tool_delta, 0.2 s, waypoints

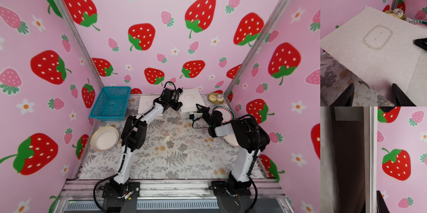R 282 667 558, -38 3 92, -2 -100 2, 8. L 137 652 575, 62 57 53, 67 -4 -74, 58. Camera 798, 0 77 64, 100 0 0

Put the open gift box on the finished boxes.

R502504500499500501493 L532495478500511502499
